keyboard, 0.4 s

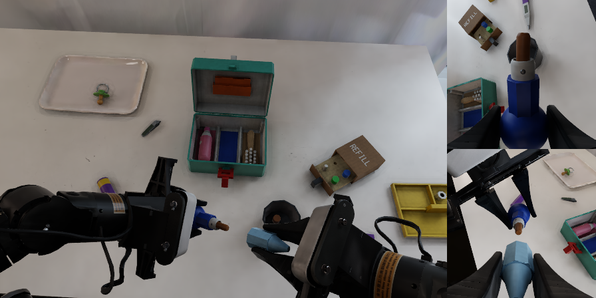R 59 414 102, -73 56 40, 49 1 87, 26. L -42 483 158, 66 71 24, -18 46 -87, 37. Camera 693, 0 87 50, 100 -1 0

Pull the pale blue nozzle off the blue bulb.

R> x26 L> x37
